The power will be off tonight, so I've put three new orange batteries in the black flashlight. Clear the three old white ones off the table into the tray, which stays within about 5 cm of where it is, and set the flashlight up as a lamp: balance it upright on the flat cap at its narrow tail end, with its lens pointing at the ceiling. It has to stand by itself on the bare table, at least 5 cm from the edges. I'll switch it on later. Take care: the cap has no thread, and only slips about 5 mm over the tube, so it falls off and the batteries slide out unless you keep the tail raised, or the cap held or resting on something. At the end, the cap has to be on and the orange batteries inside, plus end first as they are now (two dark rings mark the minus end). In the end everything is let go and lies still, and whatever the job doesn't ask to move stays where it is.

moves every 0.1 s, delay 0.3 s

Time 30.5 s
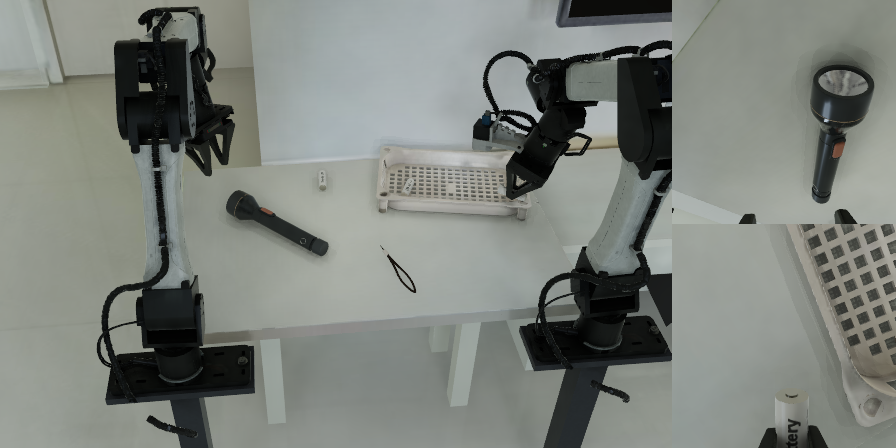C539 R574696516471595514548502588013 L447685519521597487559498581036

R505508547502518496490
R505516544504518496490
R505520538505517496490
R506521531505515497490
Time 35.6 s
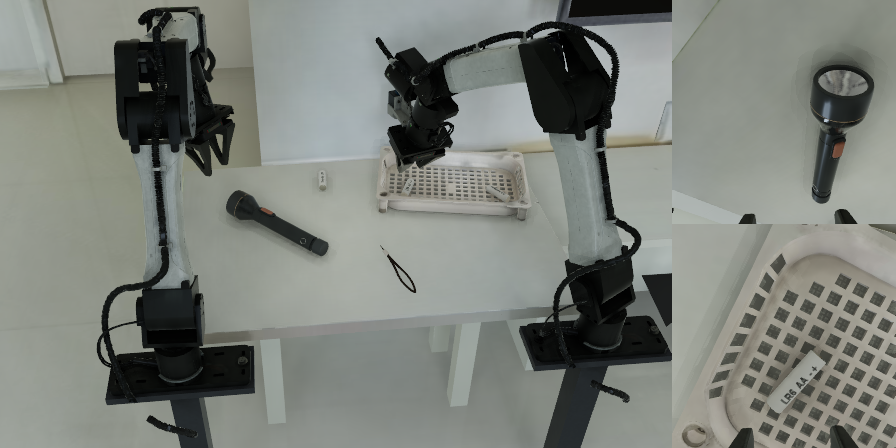C539 R531701543486593535593500538036 L447685519521597487559498581036

R461499505504514499500
R462499504504514499500
R465500504503513498500
R477500502502511498500
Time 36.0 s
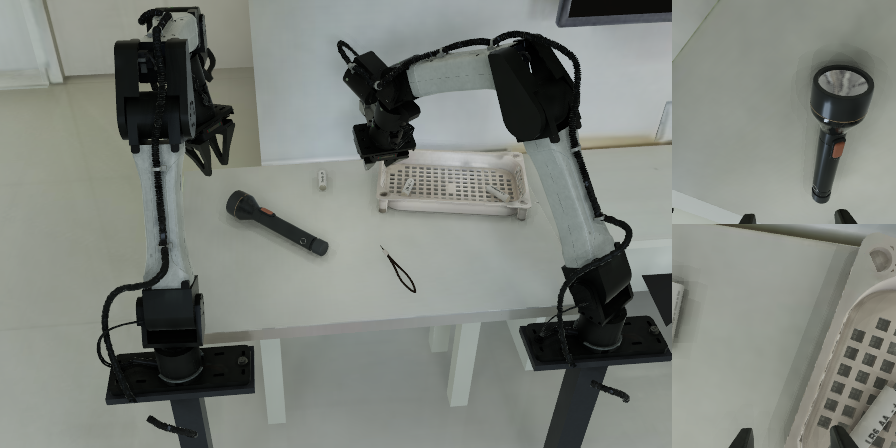C539 R515701545488591539596501527036 L447685519521597487559498581036

R484500501502510497500
R488500500502509497500
R486499502502508497500
R487500499502506497500
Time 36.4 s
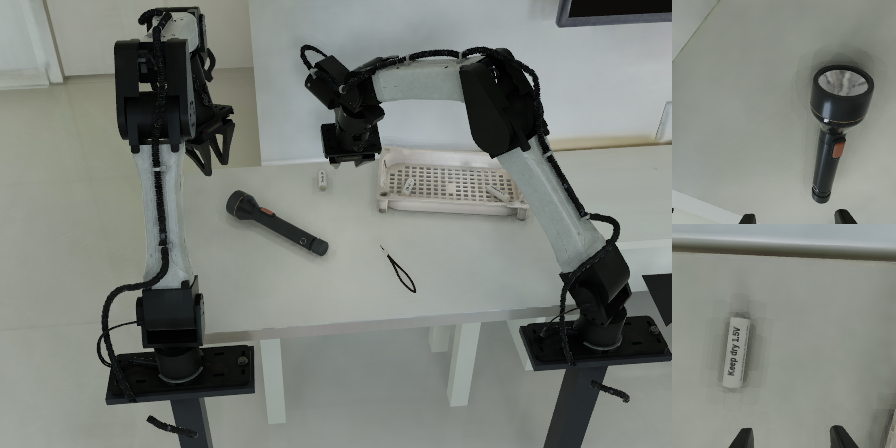C539 R503702546490590543598503517036 L447685519521597487559498581036

R490501498501505496500
R494501498501504496500
R494501499501504496500
R495501498501504496500
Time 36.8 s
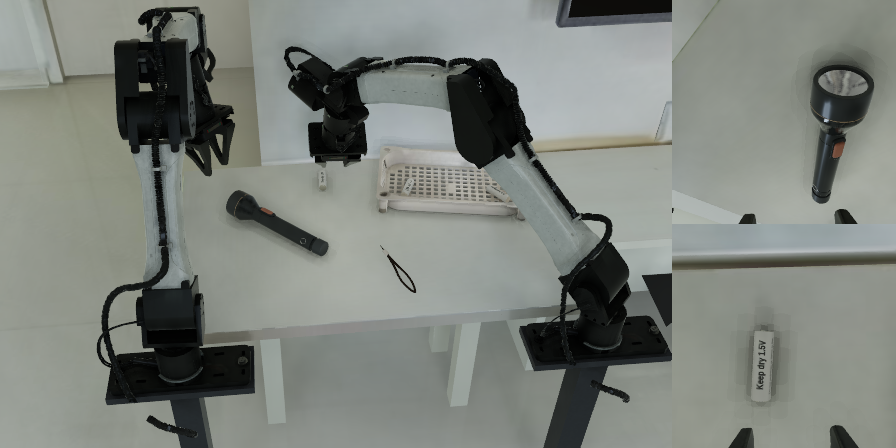C539 R497702547492589545599503511036 L447685519521597487559498581036

R494501498501503496500
R495501497501503496500
R499501497501502496500
R502501497501501496500
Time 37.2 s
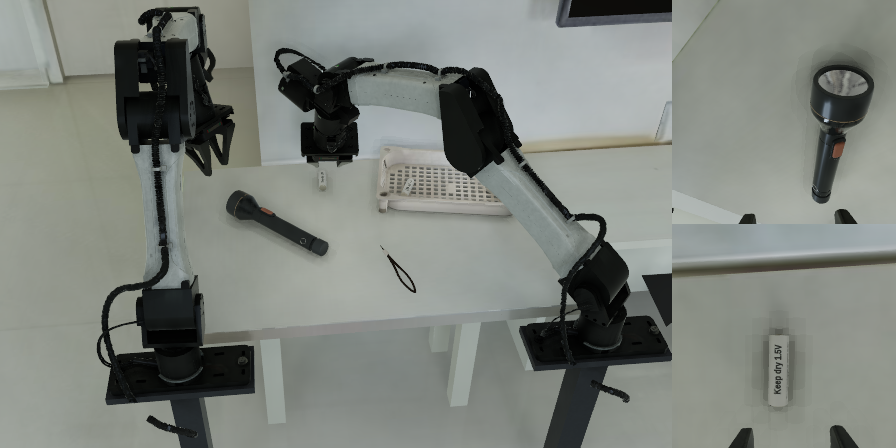C539 R494702547494589545600503507036 L447685519521597487559498581036

R503500498501501496500
R503500498501501496500
R503500498501500496500
R502500499502500497500
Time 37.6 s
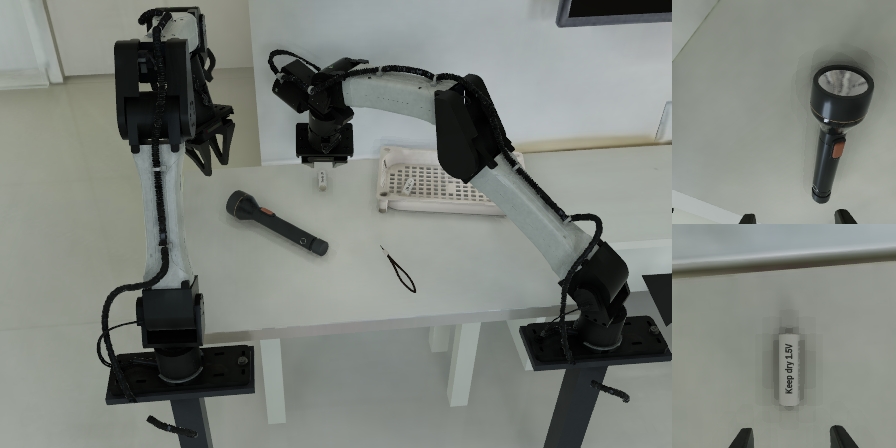C539 R492703547494589545600503506036 L447685519521597487559498581036

R501501499501500497500
hold
hold
hold
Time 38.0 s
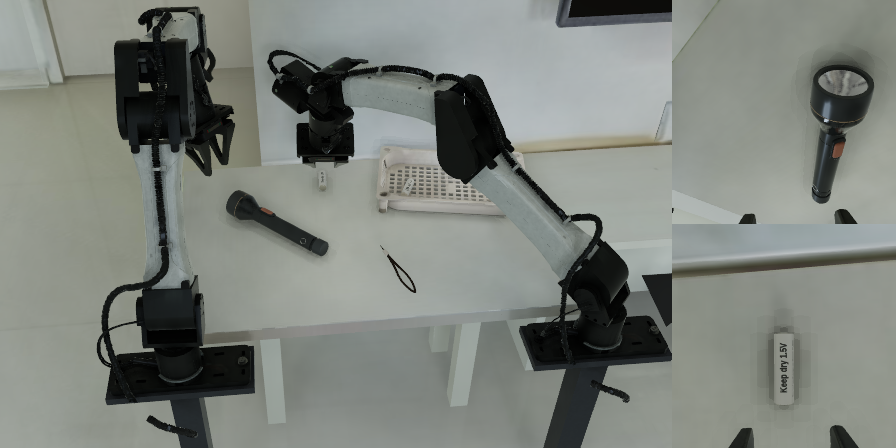C539 R493702547496589546600501505036 L447685519521597487559498581036

hold
hold
hold
R496509509501500502496
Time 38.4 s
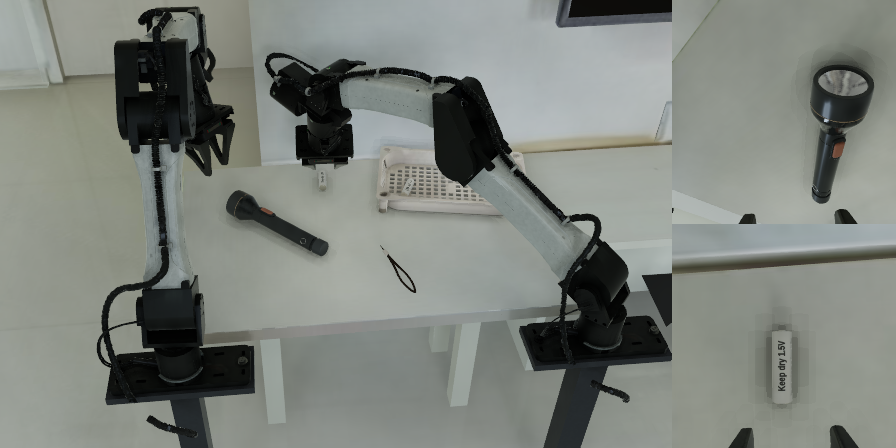C539 R493703547498589546600499505036 L447685519521597487559498581036

R493517515501500503500
R492523520502500504500
R491522521502499505500
R494516520502499505500
R495511520502499505500
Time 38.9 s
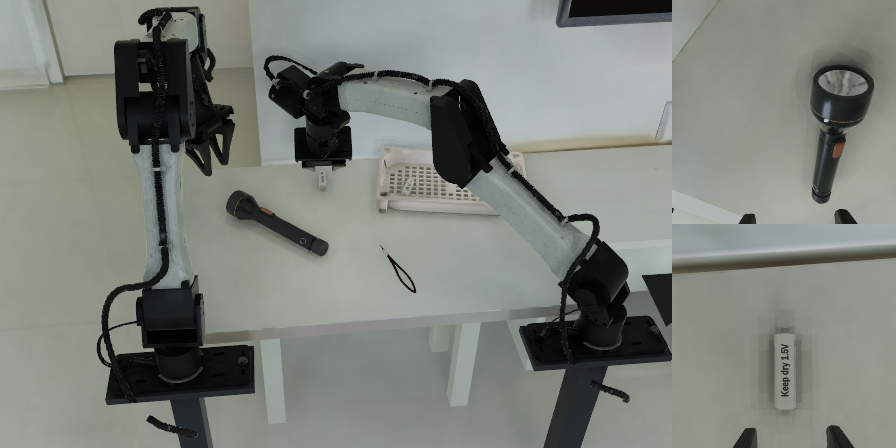C539 R492706547498589546600499505033 L447685519521597487559498581036

R496508519501499505500
R495506516501499505500
R496505513500498504500
R497505508500498503500
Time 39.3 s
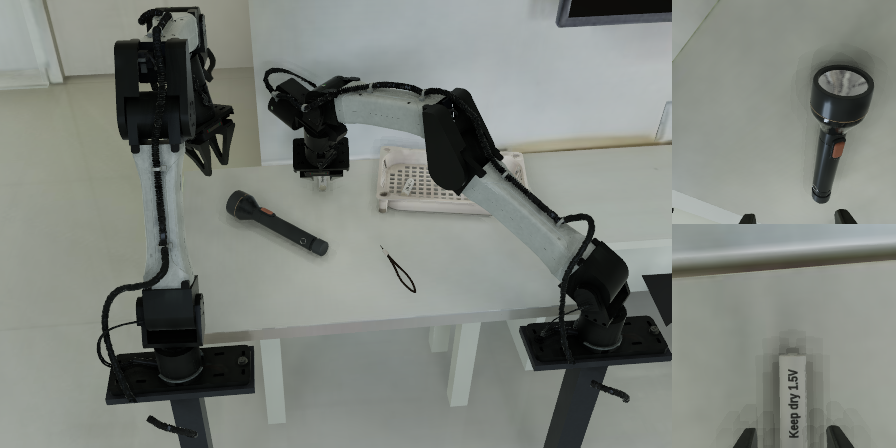C539 R491712551498588547600500504033 L447685519521597487559498581036

R498506505499497501500
R501508503499498499500
R501508503
R502507503
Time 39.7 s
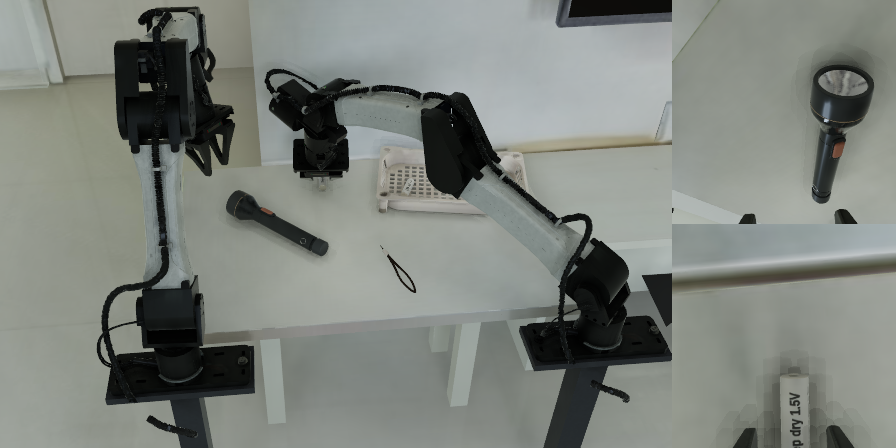C539 R491714552498588547600501504033 L447685519521597487559498581037

R502503503
R501501503
R501501503
R501501503
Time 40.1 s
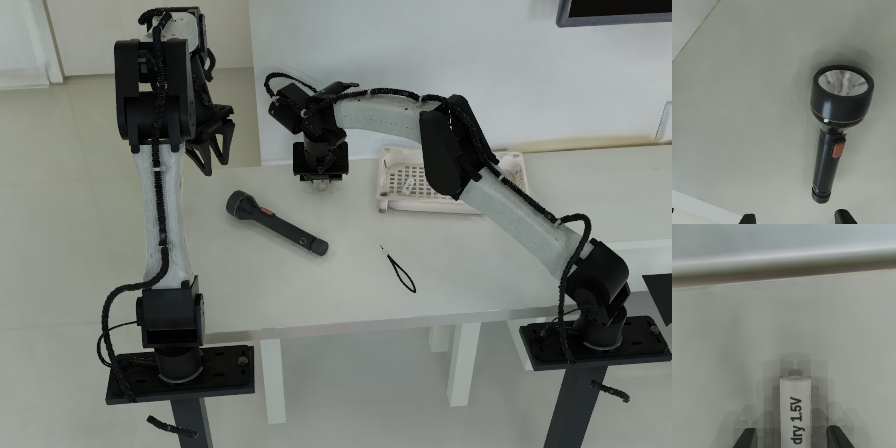C539 R491716552498588547600500504033 L447685519521597487559498581037

R501501503
R501501503
R501501503
R500501502
hold
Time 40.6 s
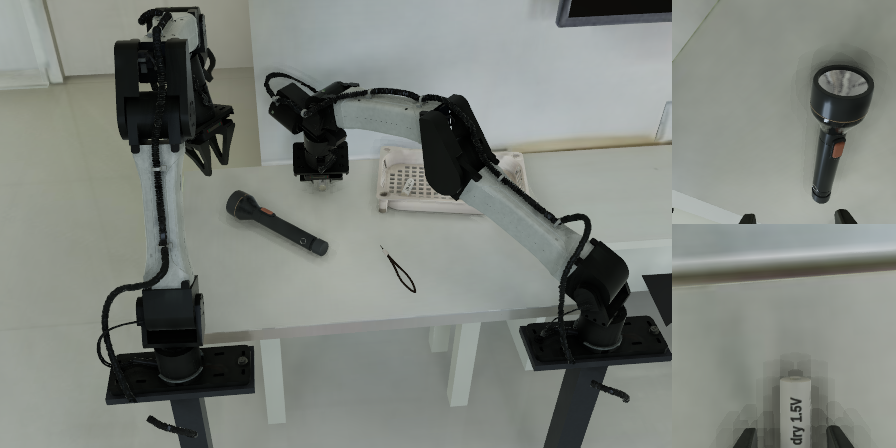C539 R491716553498588547600499505033 L447685519521597487559498581037

R498501500
R497501499
R498501499
hold
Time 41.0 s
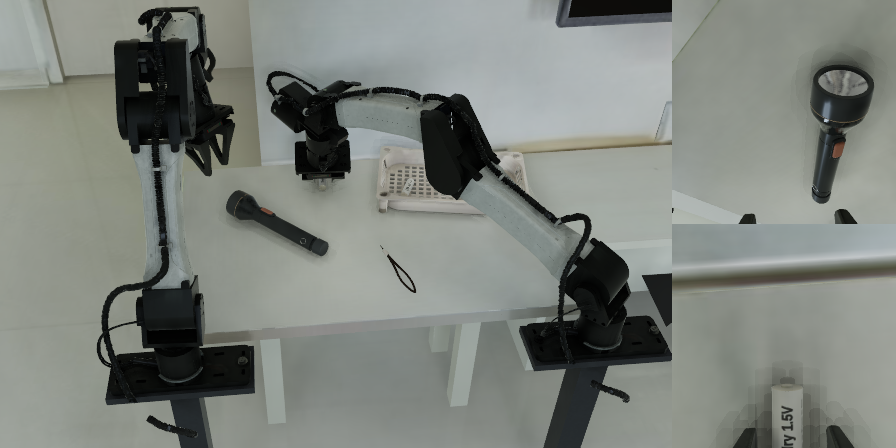C539 R492716553499588547600499505033 L447685519521597487559498581037

hold
hold
hold
hold
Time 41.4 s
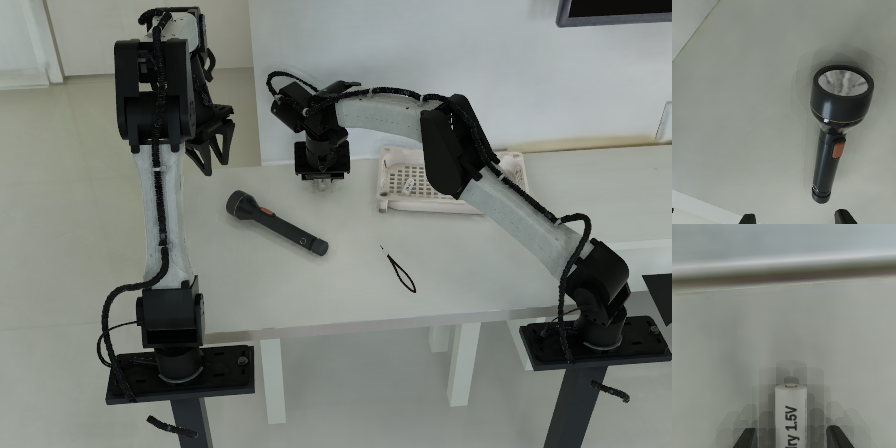C539 R492716553498589546600500505033 L447685519521597487559498581037

hold
hold
hold
hold
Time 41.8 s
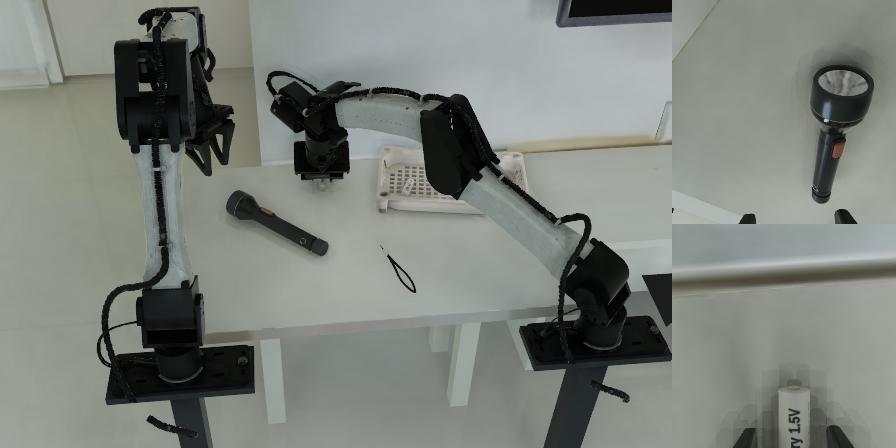C539 R492716553497588547600500505033 L447685519521597487559498581037

hold
R500498500500500500474
R500498500500500500474
R501498500500500500489
R501498500500500500494
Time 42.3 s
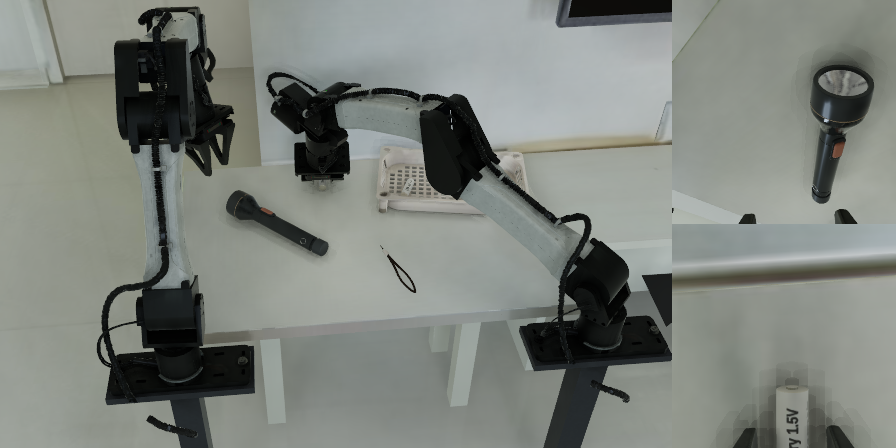C539 R492717553498588547600500505026 L447685519521597487559498581037

R501498499500500500494
R501498499500500500494
hold
hold
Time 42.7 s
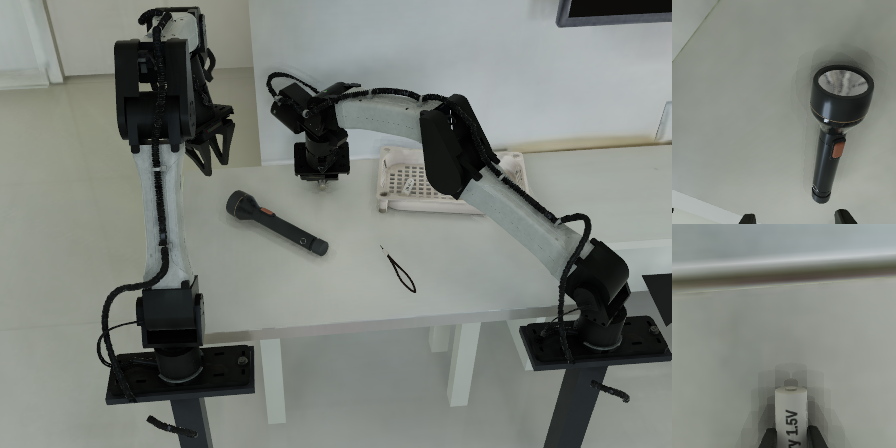C539 R492717553497588547600500505013 L447685519521597487559498581037

R498481501502500502490
R496464503504500505490
R505445503504497504490
R513428503503495504490
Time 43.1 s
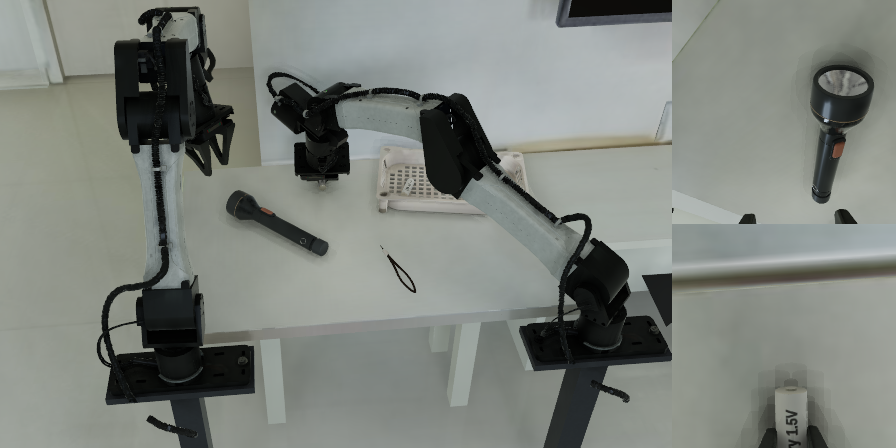C539 R492717553497588547600500505013 L447685519521597487559498581037

R525429504503492504490
R536440507504491504490
R542460507503490503490
R537473512504489504490
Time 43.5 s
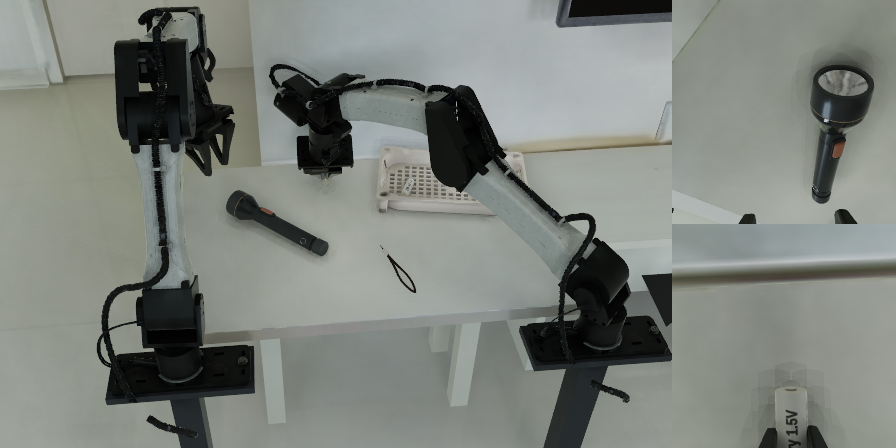C539 R494709552496589546600500508013 L447685519521597487559498581037

R530478513505488505490
R528478512506487506490
R528474512507487507490
R528470513508487507490
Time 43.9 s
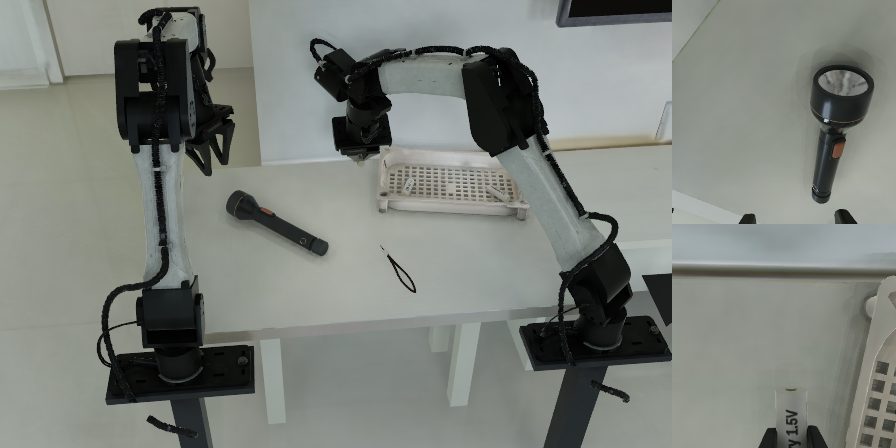C539 R511702551496591542599498515013 L447685519521597487559498581037

R528469515509487507490
R528476515508487506490
R528483513507486506490
R527488513507486505490
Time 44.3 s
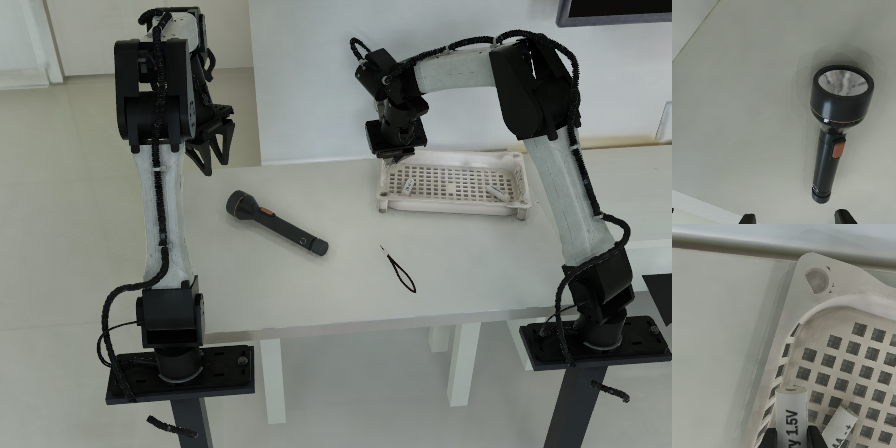C539 R524703551493592539597498523013 L447685519521597487559498581037

R521498512507486505490
R512501513508487505490
R504502514508487506490
R498497515509489506490
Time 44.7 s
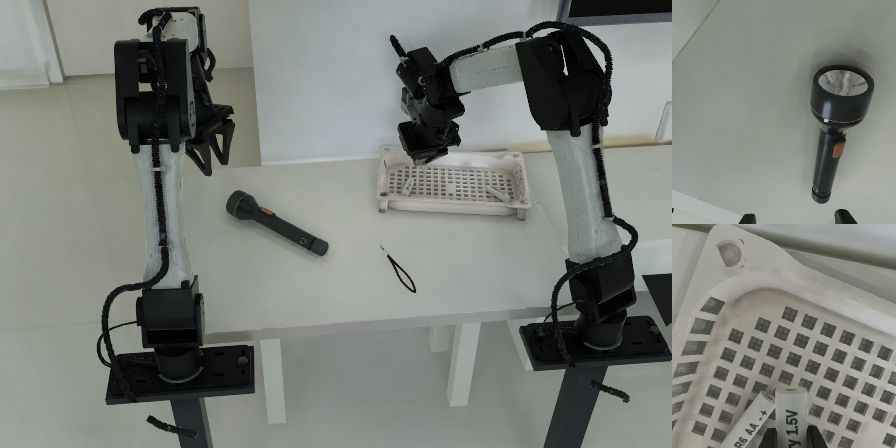C539 R540705551489592537595499532013 L447685519521597487559498581037

R495495517509492506490
R493495516509495505490
R492495515508496505490
R493497514507497505490
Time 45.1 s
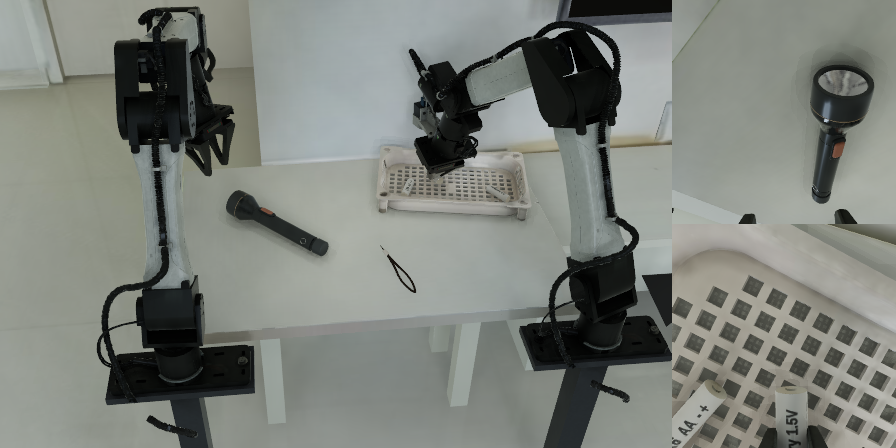C539 R546712551485592536592499540013 L447685519521597487559498581037

R494498513506498504490
R495499513505498504490
R495501512505498504490
R496503512504498503490
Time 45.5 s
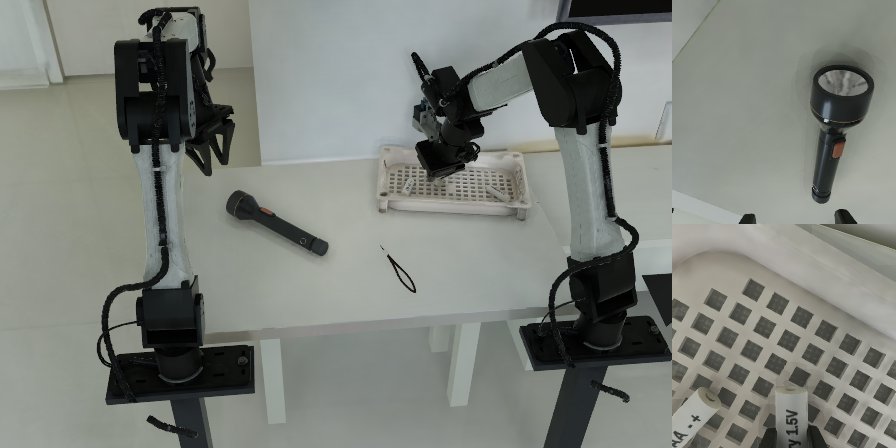C539 R546713552483591538590499543013 L447685519521597487559498581037

R496504511503499503490
R495502511503499503490
R495502510503499503490
R496502509502499503490
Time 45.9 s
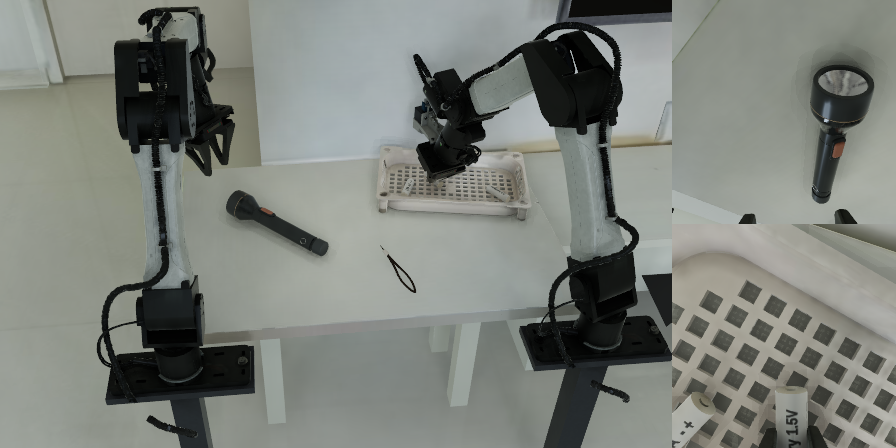C539 R546714552482590539590499543013 L447685519521597487559498581037

R496502509502499502490
R496502509502499502490
R496501508502499502490
R496498507502499502490
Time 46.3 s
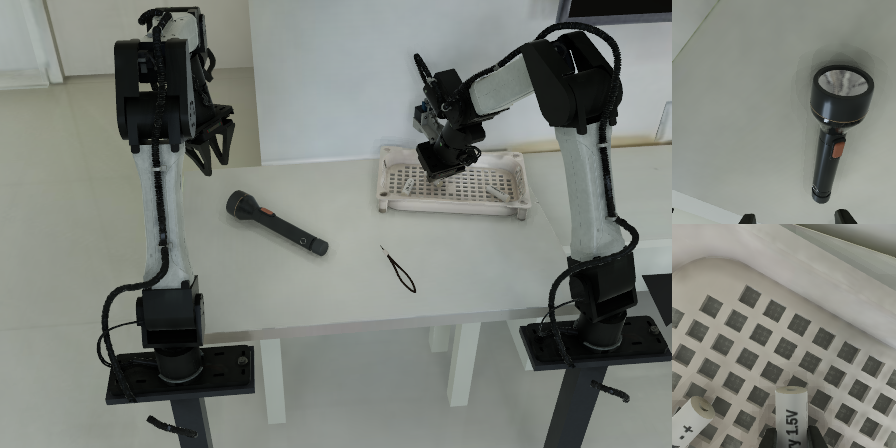C539 R546714553482590540590499543014 L447685519521597487559498581037

R497497506
R497497504
R498497503
R498497503
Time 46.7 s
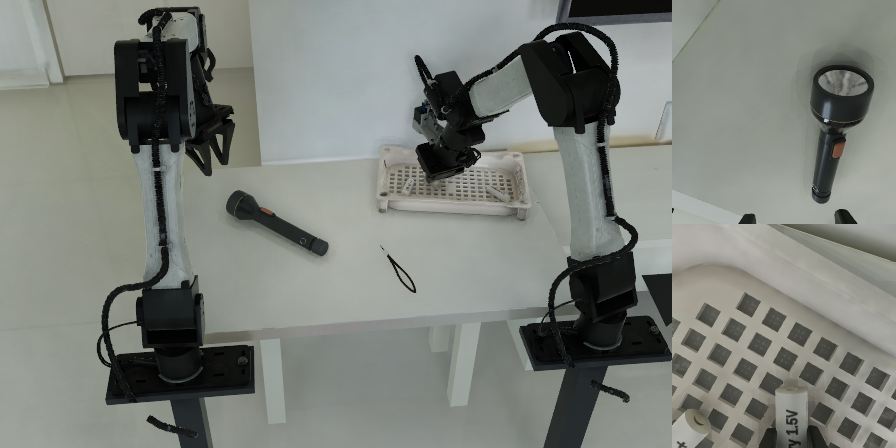C539 R545715554480589541590500544014 L447685519521597487559498581037

R499497503
R499497502
hold
hold
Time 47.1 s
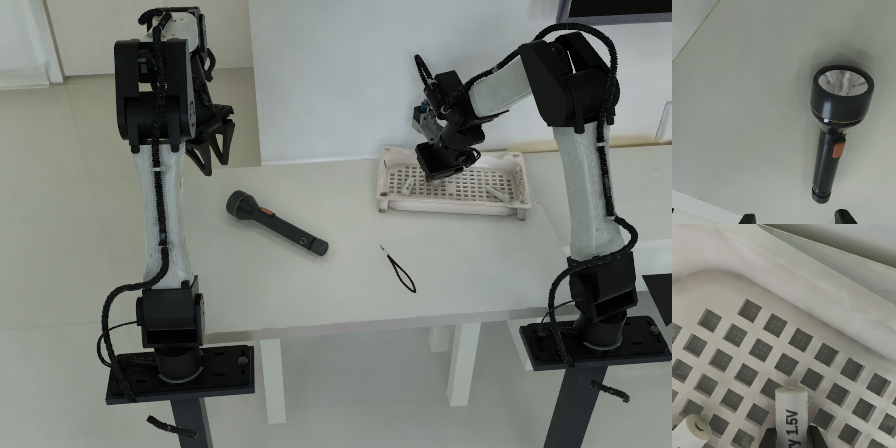C539 R545715554479589541590501544014 L447685519521597487559498581037

hold
R500499499500500500524 L507510507500500500535
R500499499500500500524 L515521515500500500535
R500499499500500500518 L515523517500499500519
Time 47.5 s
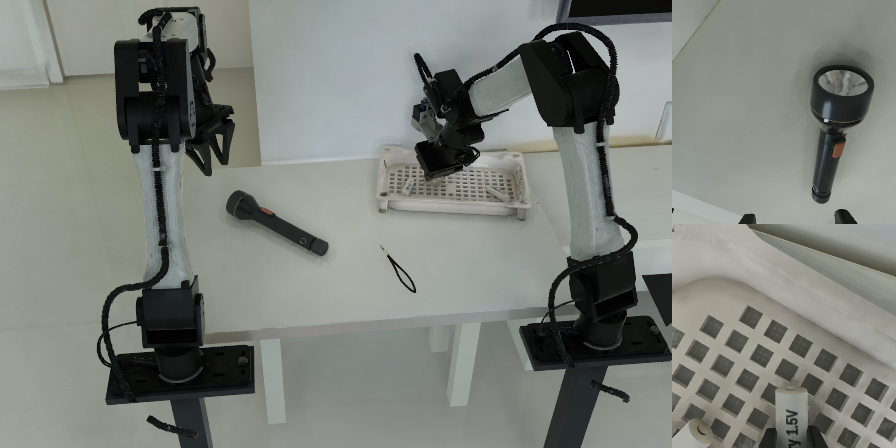C539 R545715555479589541590501544014 L447685519521597487559498581037

R499487502503500501500 L520531522
R498475504505500502500 L522533525
R498472505506500503500 L518527524
R491461497504498501500 L513517519503498500500
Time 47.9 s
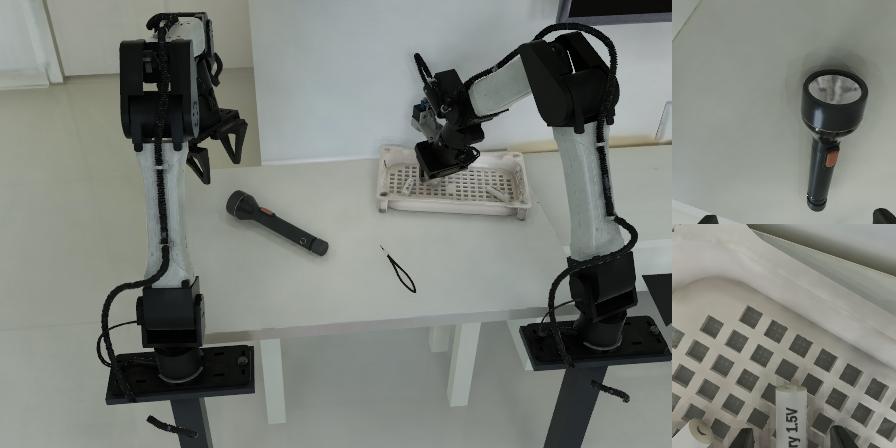C539 R545715555479589541590501544036 L449689521521597486559499581071

R484452489502496499500 L507506515504498499500
R482449484500495498500 L504500512504498499500
R475460473497493496500 L504499510503499499500
R474476462493492494500 L504499509
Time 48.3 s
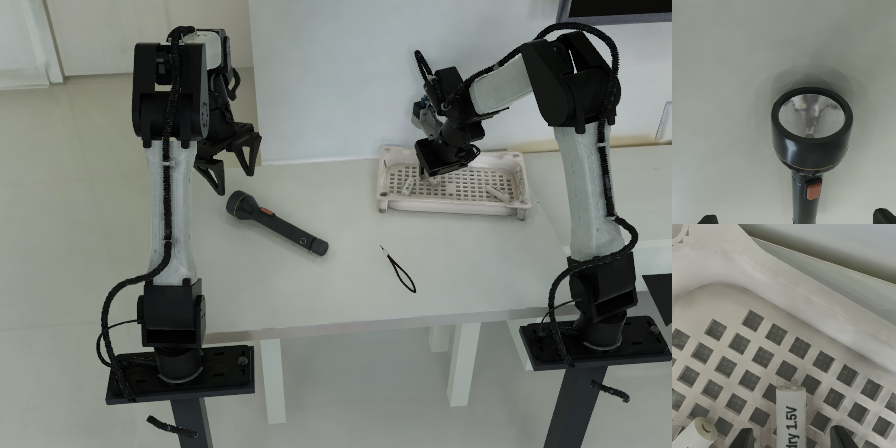C539 R544712555479588542590501544036 L454697524520597484559501580071

R474488455490492492500 L504499509
R485492464492495493500 L503500507
R486492467493496492500 L503501505
R485494467493496491500 L503502502
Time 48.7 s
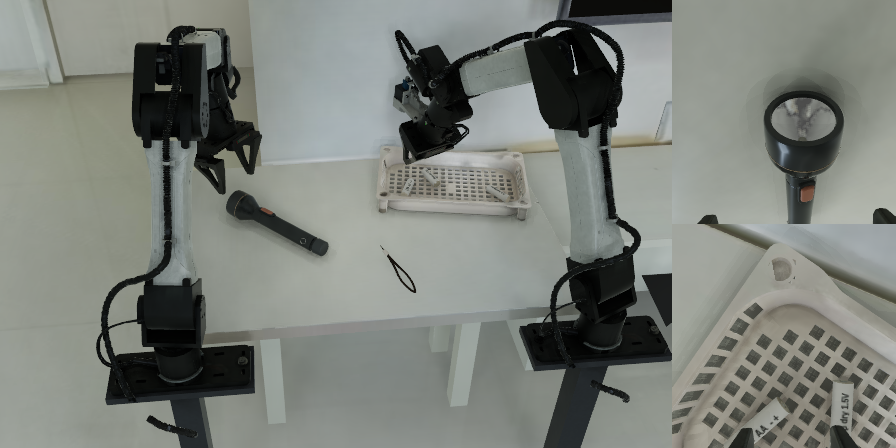C539 R534702550476589538585501552036 L454697526520597486559500581071

R479495462492495491500 L503502501
R484499468493497492500 L502501500
R487506466491497490500
R489510465490498489500
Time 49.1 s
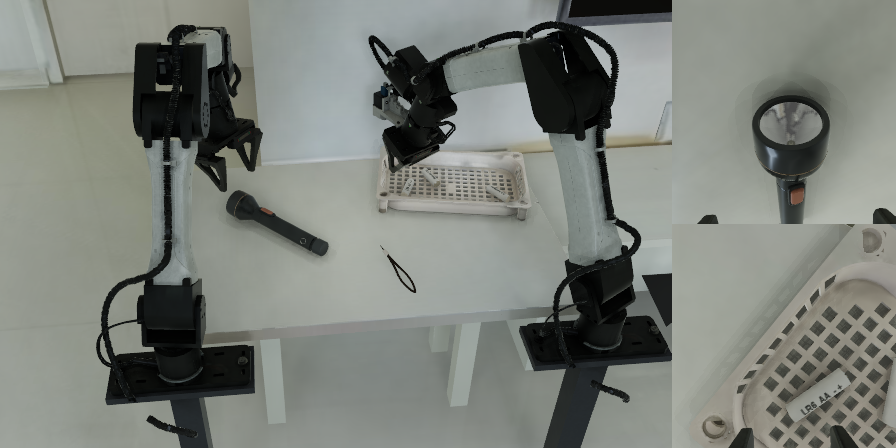C539 R527699541477592531580500560036 L454697527520597487558498581071

R484510461489496488500
R489509467491497489500
R488508466491497489500
R489508465490497488500
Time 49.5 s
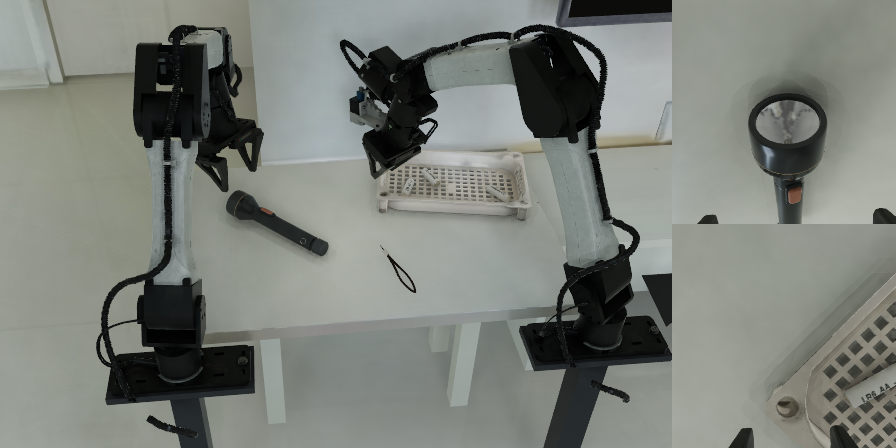C539 R518698533479595524576500566036 L455697527521597487558498581071

R485508461489496487500
R491508465491497489500
R492508462490497488500
R492508461489497487500
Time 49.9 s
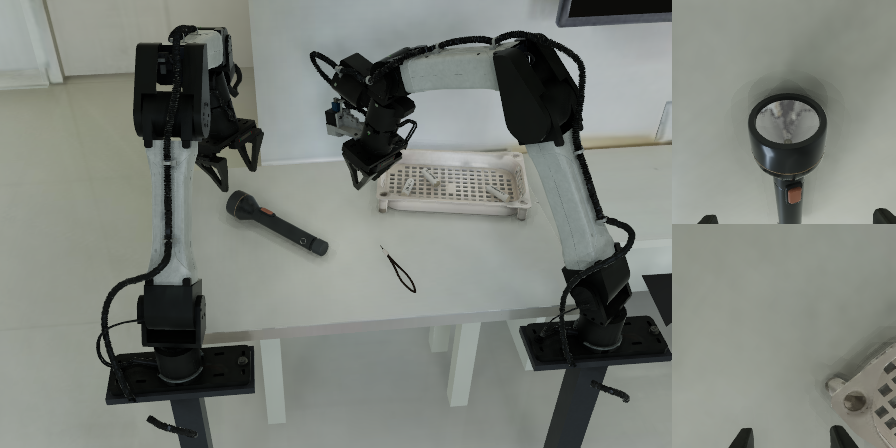C539 R510698525483597517570500571036 L455697527521597487558498581071

R487507461489496487500
R492508463490497488500
R498509464490497488500
R502508469490499488500
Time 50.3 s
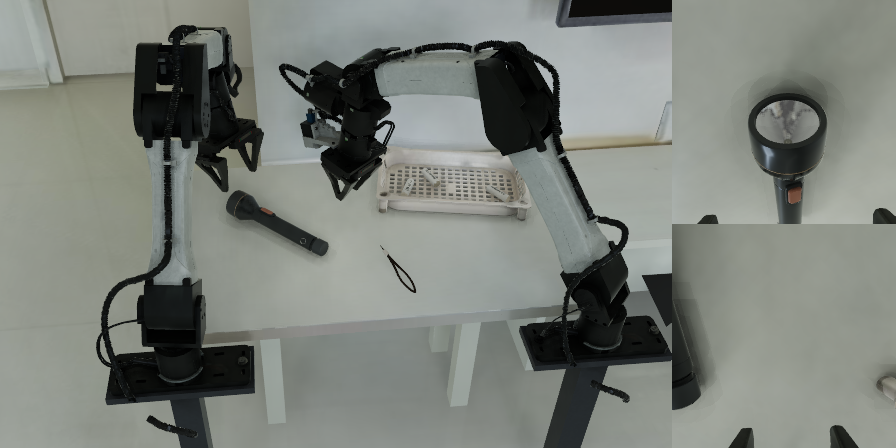C539 R502698518487599511565500576036 L455697527521597487558498581071

R501507472491499489500
R502507472492499490500
R505507472492499490500
R506507475493500490500
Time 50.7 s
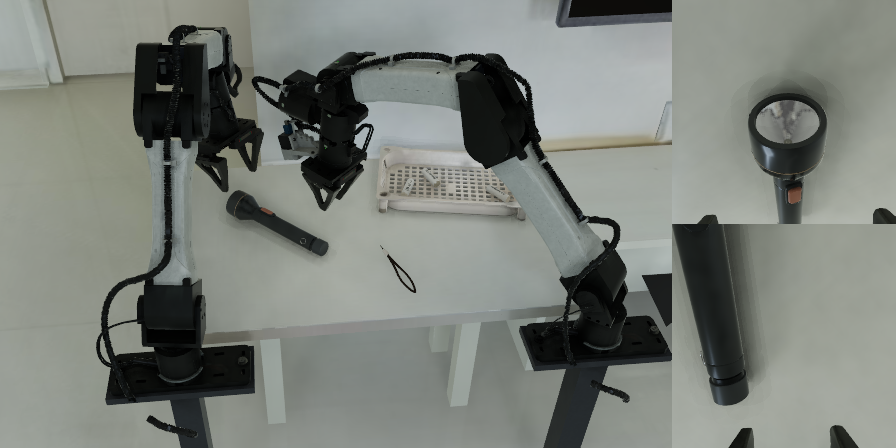C539 R495698511491599506561500579036 L455697527521597487558498581071

R506507478493500491500
R506508479493500491500
R506508479493500491500
R506507479494500491500
